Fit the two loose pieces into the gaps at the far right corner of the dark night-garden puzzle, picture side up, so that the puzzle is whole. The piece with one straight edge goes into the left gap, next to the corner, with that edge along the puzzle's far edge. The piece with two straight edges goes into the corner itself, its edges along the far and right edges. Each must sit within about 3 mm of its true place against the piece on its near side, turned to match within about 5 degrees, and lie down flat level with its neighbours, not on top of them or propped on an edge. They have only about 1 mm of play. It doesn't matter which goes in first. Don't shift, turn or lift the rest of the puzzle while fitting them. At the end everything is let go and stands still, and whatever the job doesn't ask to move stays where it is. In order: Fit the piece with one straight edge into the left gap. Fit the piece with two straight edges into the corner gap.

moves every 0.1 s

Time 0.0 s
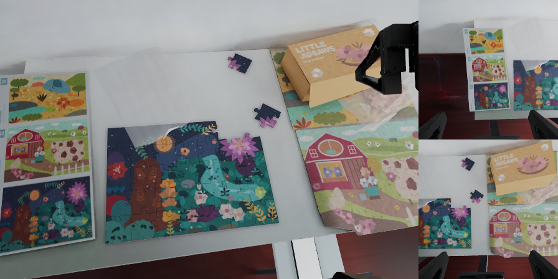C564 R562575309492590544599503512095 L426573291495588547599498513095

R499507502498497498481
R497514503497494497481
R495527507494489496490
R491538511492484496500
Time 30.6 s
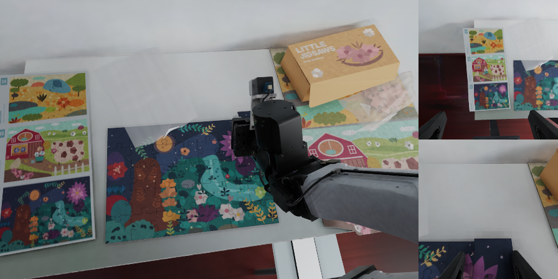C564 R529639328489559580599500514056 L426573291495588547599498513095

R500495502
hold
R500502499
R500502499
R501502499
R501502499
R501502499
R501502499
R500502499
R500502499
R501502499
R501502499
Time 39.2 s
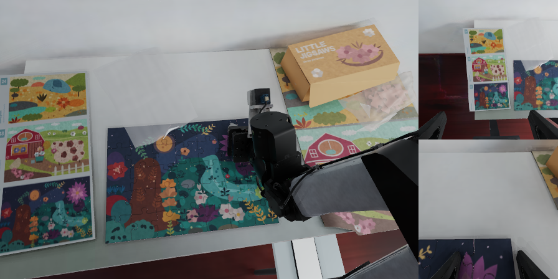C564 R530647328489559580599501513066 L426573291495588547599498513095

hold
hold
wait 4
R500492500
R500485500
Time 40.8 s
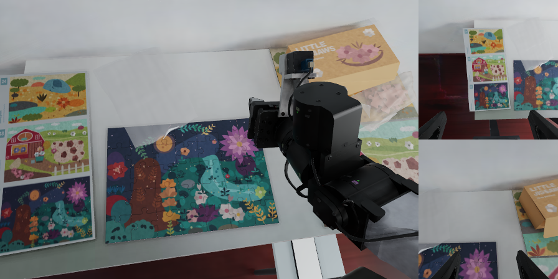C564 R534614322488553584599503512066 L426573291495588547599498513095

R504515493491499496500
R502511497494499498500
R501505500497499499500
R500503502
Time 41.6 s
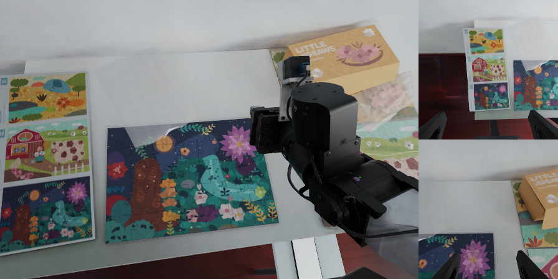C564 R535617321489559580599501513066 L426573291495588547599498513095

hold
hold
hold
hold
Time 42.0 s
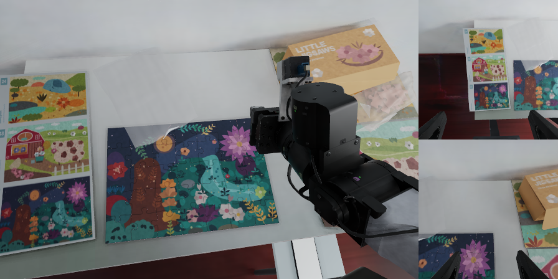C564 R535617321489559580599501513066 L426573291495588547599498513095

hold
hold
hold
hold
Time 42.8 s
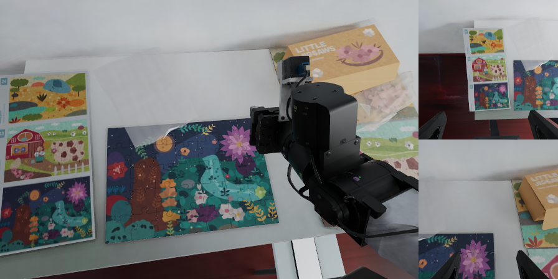C564 R535617321489559580599501513066 L426573291495588547599498513095

done
